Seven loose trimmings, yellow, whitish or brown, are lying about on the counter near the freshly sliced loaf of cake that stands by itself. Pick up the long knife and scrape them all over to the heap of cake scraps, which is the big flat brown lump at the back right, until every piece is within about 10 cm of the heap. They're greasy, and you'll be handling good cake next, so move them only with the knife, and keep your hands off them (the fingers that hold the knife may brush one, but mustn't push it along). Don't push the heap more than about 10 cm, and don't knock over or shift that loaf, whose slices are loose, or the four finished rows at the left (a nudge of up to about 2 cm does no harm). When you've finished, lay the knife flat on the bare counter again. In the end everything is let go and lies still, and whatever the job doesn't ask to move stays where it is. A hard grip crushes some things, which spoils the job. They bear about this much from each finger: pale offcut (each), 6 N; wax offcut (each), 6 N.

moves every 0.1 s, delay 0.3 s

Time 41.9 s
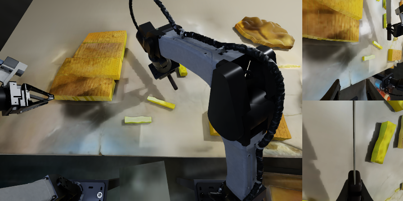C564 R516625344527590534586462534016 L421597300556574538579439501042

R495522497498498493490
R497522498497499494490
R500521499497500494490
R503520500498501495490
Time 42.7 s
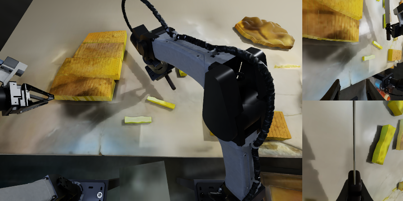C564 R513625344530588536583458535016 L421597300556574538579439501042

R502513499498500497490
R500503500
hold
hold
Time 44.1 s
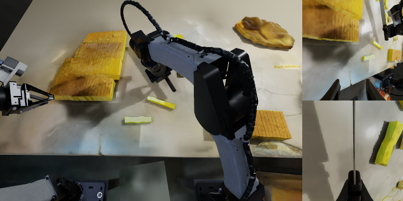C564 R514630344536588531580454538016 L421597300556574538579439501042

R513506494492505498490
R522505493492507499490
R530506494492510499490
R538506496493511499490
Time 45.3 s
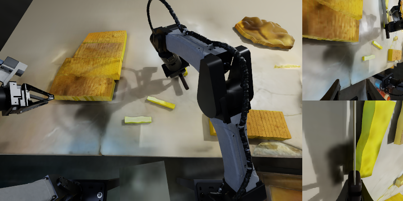C564 R534635351544588516585453524016 L421597300556574538579439501042

R536500497492499499490
R536500498492499499490
R532500498493499499490
R526501498493499499490
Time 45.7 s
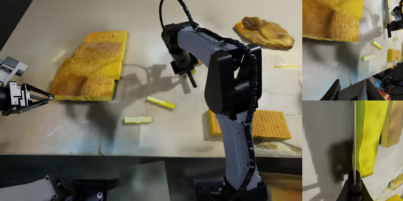C564 R543635353545588514586453522016 L421597300556574538579439501042

R521502497494499499490
R518503497494499499490
R515505497495499499490
R515505498495500499490
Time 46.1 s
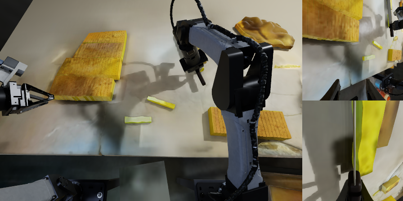C564 R553634356545588512586453522016 L421597300556574538579439501042

R515506498496500499490
R515506498496501499490
R516506497496501499490
R513506497496501499490
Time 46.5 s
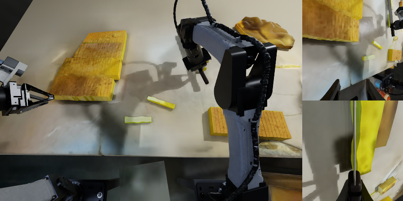C564 R555634356546588512585453522016 L421597300556574538579439501042

R511505496496500499490
R508505496496500499490
R507505495496500499490
R507505495496500499490
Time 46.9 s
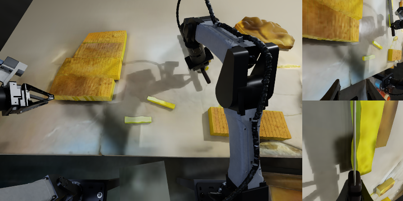C564 R557634357546588511586453521016 L421597300556574538579439501042

R507505495496500499490
R507505495496500499490
R506505495496500499490
R504505494496500499490
R502505493496500500490
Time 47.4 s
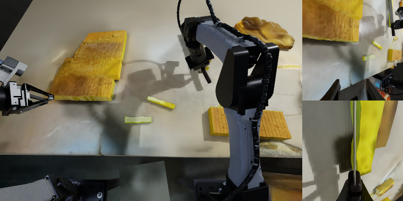C564 R558634358546588511586453521016 L421597300556574538579439501042

R500505493496499500490
R500505493496499500490
R500505493496499500490
R500505493496499500490
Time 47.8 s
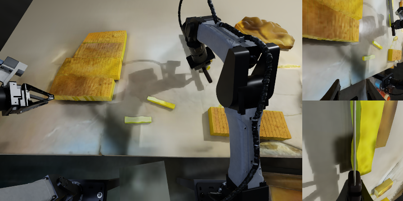C564 R559634358546588511585452521016 L421597300556574538579439501042

R500505493496499500490
R500505493496499500490
R500505493496499500490
R500505493496500500490
R502504499499496501490
R504504505501493502490
R515502505500489503490
R524496505500486503490
R533493505499486503490
R538493506499487502490
R531493508500490502490
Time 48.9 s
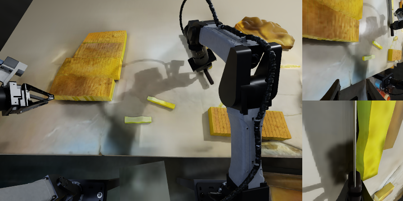C564 R563637358546588513584452524016 L421597300556574538579439501042

R532492511501493501490
R533492514502495500490
R531492515503497500490
R536492519504498498490
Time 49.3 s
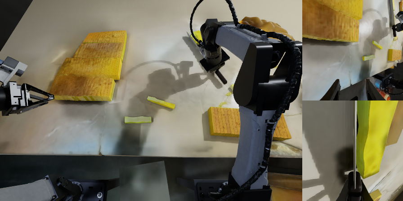C564 R575637358544589513582454535016 L421597300556574538579439501042

R539492524506498497490
R535491525507499496490
R538491526508499495490
R541491528509499494490
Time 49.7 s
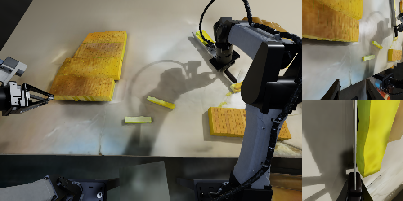C564 R585637359543590512581456539016 L421597300556574538579439501042

R538491528509500494490
R542491529510500493490
R542491528510500493490
R538491527510500493490
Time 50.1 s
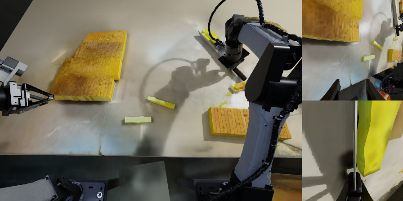C564 R598637363545588512579454541016 L421597300556574538579439501042

R535491526510501494490
R530491525510501494490
R526491524510502495490
R522491522510502496490
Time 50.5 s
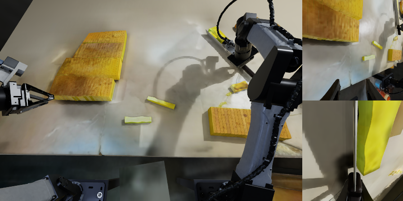C564 R608637366549586513576451542016 L421597300556574538579439501042

R519492521510502496490
R516492519510502496490
R515492519511502497490
R516492520511503497490
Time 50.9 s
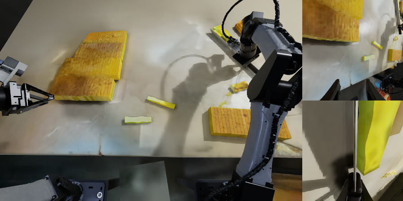C564 R614637368551585514575448541016 L421597300556574538579439501042

R518492520511503496490
R519492520511504496490
R516492518511504497490
R514492517511504497490
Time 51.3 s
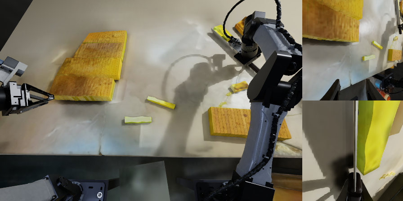C564 R616637369551585515574448542016 L421597300556574538579439501042

R512492516511504497490
R511492516511504497490
R511492516511504497490
R511492516511504497490
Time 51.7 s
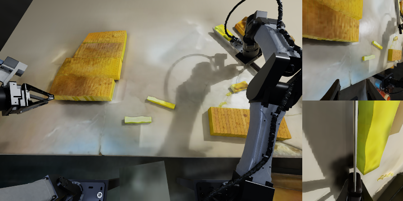C564 R617637370552584515574447541016 L421597300556574538579439501042

R511492516511503497490
R510492516511503497490
R506492515510502498490
R503493514508502499490
R501493513508501499490
R500493513507501499490
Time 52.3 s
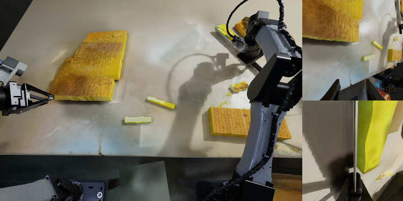C564 R620637370553583516574445539016 L421597300556574538579439501042

R499493511506500500490
R498493509505500500490
R497493508504499500490
R497494507504499500490
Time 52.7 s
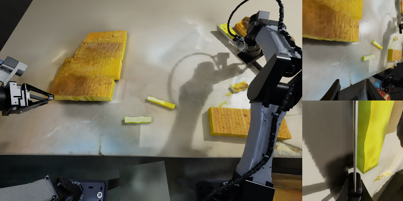C564 R621637371555582518574443536016 L421597300556574538579439501042

R497494506503499501490
R496495504
R497495502
R497495502
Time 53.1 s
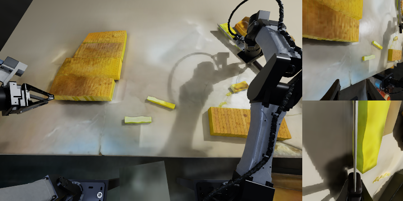C564 R621636373555581520574441534016 L421597300556574538579439501042

R497495502
R498496501
R499496500
R500497499
R500497499
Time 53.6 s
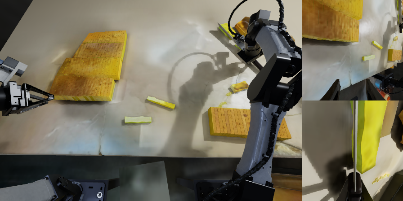C564 R621636373555581521574442533016 L421597300556574538579439501042

R501498498
R501498498
R501498498
R501498498
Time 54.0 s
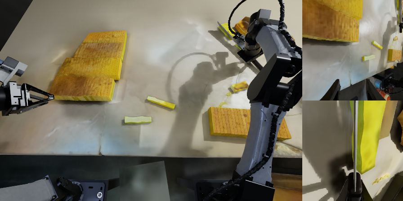C564 R621636374554582521575442533016 L421597300556574538579439501042

R501498498
R501498499
R501498499
R501498499
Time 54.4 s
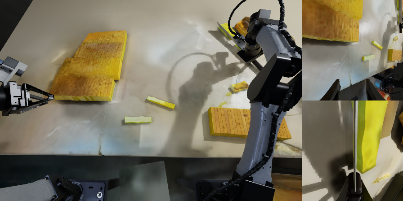C564 R620636374553582521575443534016 L421597300556574538579439501042

R501498499
R501498499
R504497499500501497490
R506496500501502495490
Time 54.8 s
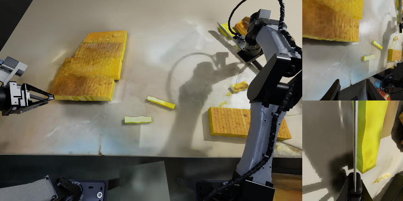C564 R620636373553582521575443534016 L421597300556574538579439501042

R509496501501504493490
R511495502502505491490
R511496503502505491490
R511498504503505491490
R508500505503504493490
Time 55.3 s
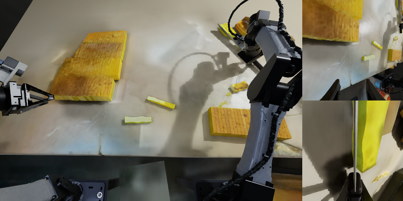C564 R622636373557580519573441534016 L421597300556574538579439501042

R506503506503503494490
R500505503502503498490
R495506500502503501490
R488500497501501505490
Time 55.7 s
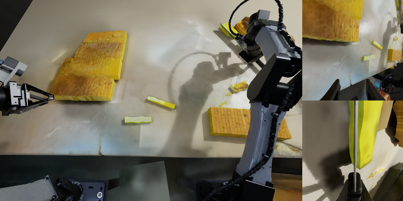C564 R624634372562576518570436532016 L421597300556574538579439501042

R482493495501500507490
R482481497503496508490
R482470499504493507490
R485469496504489507490
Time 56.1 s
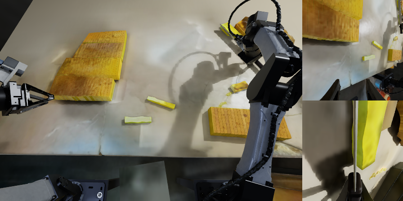C564 R623636372561577516571437531016 L421597300556574538579439501042

R488471494503486506490
R489476487501483507490
R490479485500481507490
R494480482501480506490
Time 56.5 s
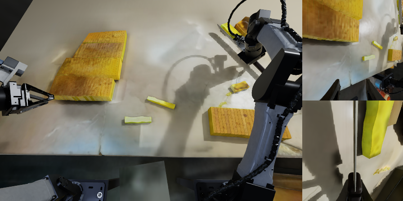C564 R618633368554582518574443536016 L421597300556574538579439501042

R496479482502479505490
R495481482503478504490
R492482483503476503490
R489486480503474502490
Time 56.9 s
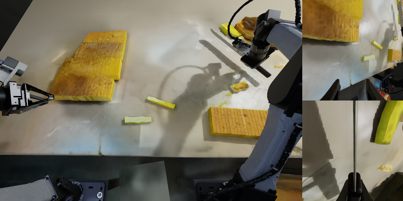C564 R615630358543587522570452552016 L421597300556574538579439501042

R488488476502472502490
R488489473502471502490
R488489471501471502490
R491490484503478501490
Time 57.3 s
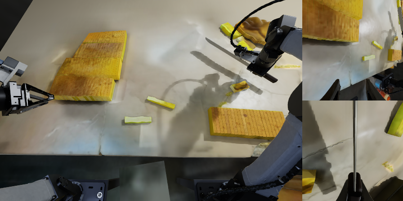C564 R613628348536589527561456565016 L421597300556574538579439501042

R490492483501478502490
R489495481500478502490
R489497479499481503490
R490498477497483503490
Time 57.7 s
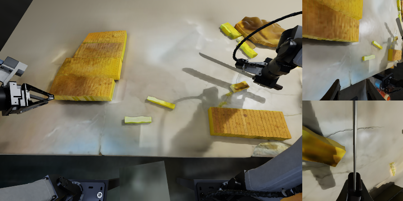C564 R611626337527591532545459580016 L421597300556574538579439501042

R490499481497484503490
R489502480495485504490
R489503481495487504490
R490503484495489504490
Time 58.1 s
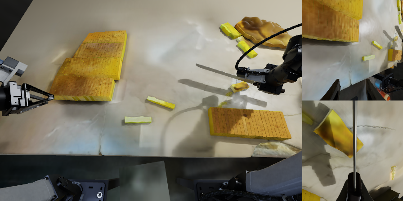C564 R610627330522592532534462586016 L421597300556574538579439501042

R490503485495490504490
R491503487496491504490
R491502487496492504490
R491502487496493504490
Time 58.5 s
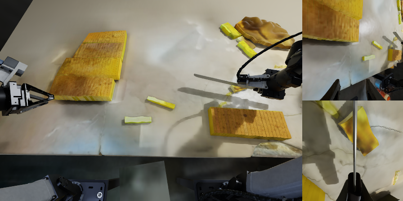C564 R609628325518594529525467591016 L421597300556574538579439501042

R492501490497494503490
R492501491498495504490
R493502490498496504490
R493501492498497504490
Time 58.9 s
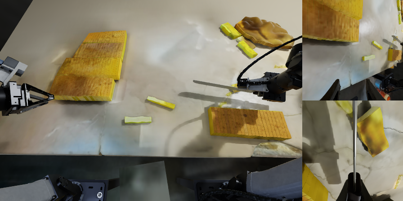C564 R608629322517595526520471594016 L421597300556574538579439501042

R493500493499497504490
R493499495500498504490
R493499496500498503490
R493499496500498503490
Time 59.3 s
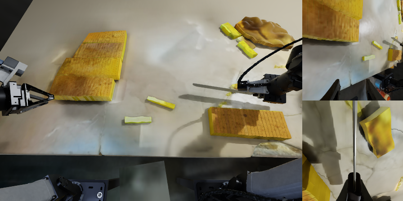C564 R608630320516596524518473595016 L421597300556574538579439501042

R493499497500498503490
R494499498500498503490
R495500498
R497500499
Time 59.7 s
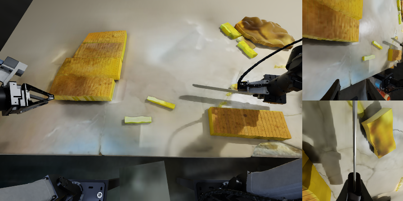C564 R608629320515596524517474595016 L421597300556574538579439501042

hold
hold
hold
hold
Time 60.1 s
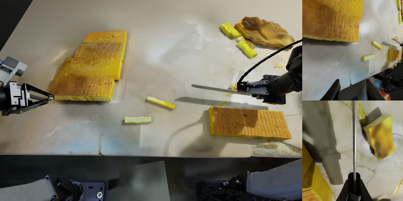C564 R606629319513596524516474595016 L421597300556574538579439501042

R502501502501500501490
R502503504502499501490
R504508505502499499490
R505513505501499496490
R502516505500499495490
R500518504499499494490
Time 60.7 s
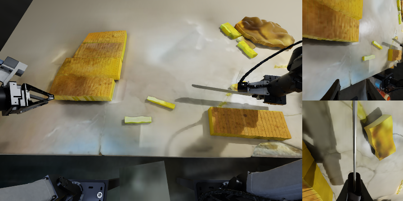C564 R606629319512596525516474595016 L421597300556574538579439501042

R506515507502500493490
R510512511504501493490
R521508515508504493490
R531505519511507493490
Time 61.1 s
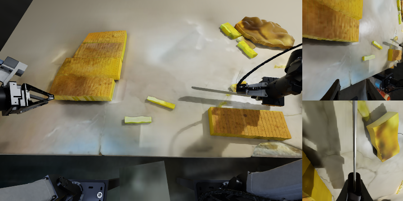C564 R607632319514596526515472595016 L421597300556574538579439501042

R537507519511509493490
R541510517510510495490
R538513519506510497490
R537511523504510498490
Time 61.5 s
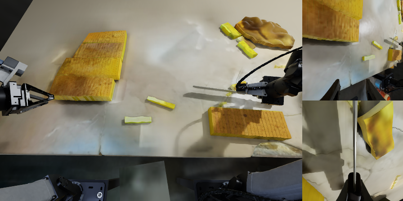C564 R611632323520592533515464592016 L421597300556574538579439501042

R540506534504511496490
R542505537503512496490
R532507526501510496490
R528507525501509496490
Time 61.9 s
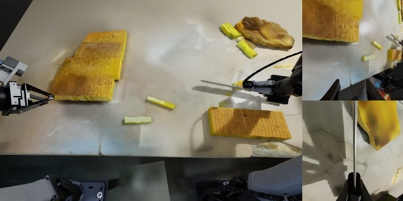C564 R620634327522590537522458588016 L421597300556574538579439501042

R526507527502508496490
R525507529503507496490
R525507535504507496490
R523506538505506495490
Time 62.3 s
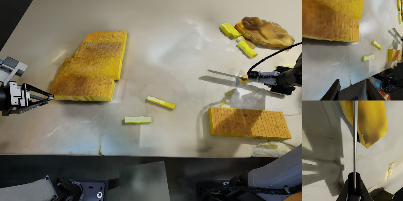C564 R628633337527588539526455585016 L421597300556574538579439501042

R519507532504505496490
R515508526504504496490
R510509523503503496490
R509508521503503496490
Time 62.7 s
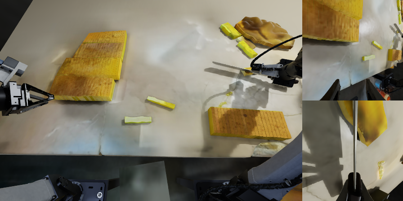C564 R636633347531585542529449581016 L421597300556574538579439501042

R508508518503503496490
R503510511501502499490
R500511507500501501490
R494509497498500506490
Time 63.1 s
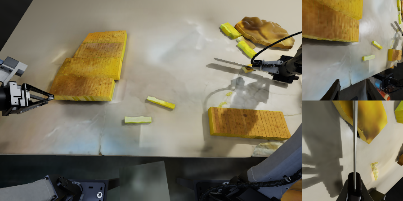C564 R637633350532584543529448580016 L421597300556574538579439501042

R488508487496499511490
R483496478496499514490
R480483471496501515490
R474473469496502511490
